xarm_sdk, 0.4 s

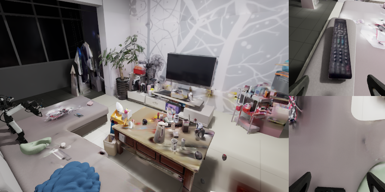R 276 -238 309, 45 3 -89, 4 -100 -1, 94. L 174 579 278, 84 17 -52, 21 -98 3, 94. Camera -233 -2478 1366, 73 55 -40, 60 -80 0
right.set_servo_cartesian([275.6, -237.8, 309.5, -179.4, -26.5, 1.9])
right.set_gripper_position(850)
left.set_servo_cartesian([174.2, 579.0, 277.8, 176.4, -58.9, 15.4])
left.set_gripper_position(850)

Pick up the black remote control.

left.set_servo_cartesian([176.7, 585.7, 275.6, 178.3, -62.2, 12.6])
